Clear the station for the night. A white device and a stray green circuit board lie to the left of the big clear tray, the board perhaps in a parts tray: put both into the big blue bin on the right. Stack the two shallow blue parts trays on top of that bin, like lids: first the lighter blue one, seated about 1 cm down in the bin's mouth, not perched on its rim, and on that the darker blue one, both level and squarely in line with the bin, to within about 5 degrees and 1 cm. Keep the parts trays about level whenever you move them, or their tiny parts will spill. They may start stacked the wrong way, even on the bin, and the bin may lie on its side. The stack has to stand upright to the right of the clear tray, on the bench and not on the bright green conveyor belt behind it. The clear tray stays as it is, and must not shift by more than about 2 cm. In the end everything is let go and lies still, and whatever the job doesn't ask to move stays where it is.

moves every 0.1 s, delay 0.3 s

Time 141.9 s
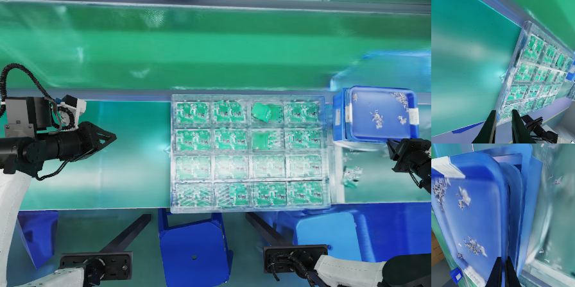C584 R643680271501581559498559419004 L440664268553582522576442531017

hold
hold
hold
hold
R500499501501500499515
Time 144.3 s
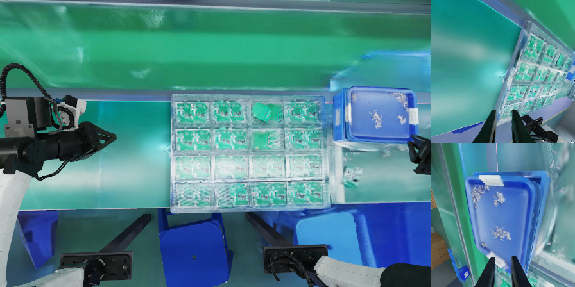C584 R647663270505579562499562421018 L440664268553582522576442531017

R491483494
R492482495
R492482495
R493482496
R493482496
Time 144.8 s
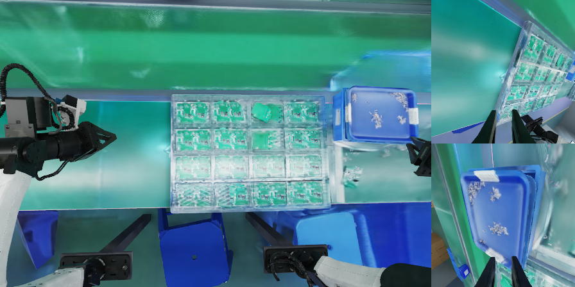C584 R646663269503580559497559420018 L440664268553582522576442531017

R493482496
R493482496
R493482496
R493484496
R494487496
R496492497
R498497499
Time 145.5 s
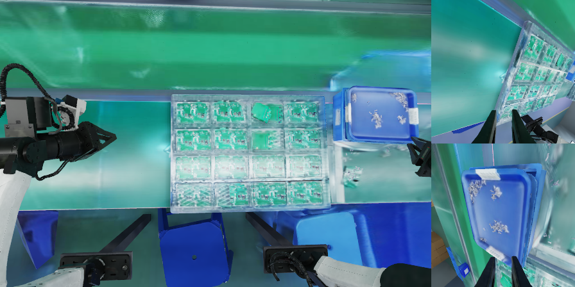C584 R645661268502580559497559420018 L440664268553582522576442531017

R499498499
R499498499
R499498500
R499498500
R499498500
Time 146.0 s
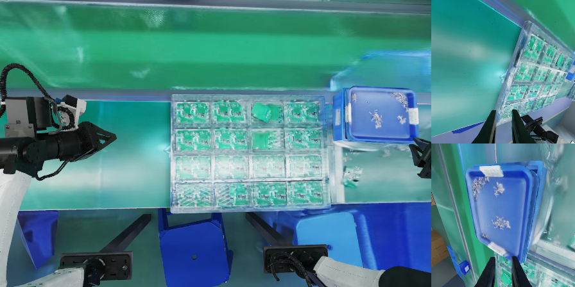C584 R644659268502580560498560420018 L440664268553582522576442531017

R499498500
R499498500
R499498500
R500498500
hold
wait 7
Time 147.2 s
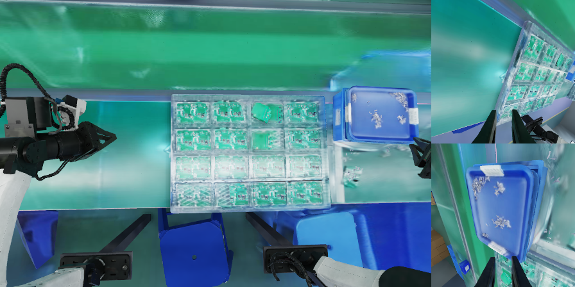C584 R644658268502580560498560420018 L440664268553582522576442531017

hold
hold
hold
hold
hold
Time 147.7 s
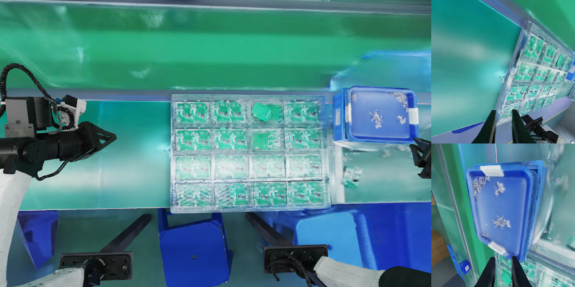C584 R644658268502580560498560420018 L440664268553582522576442531017

done
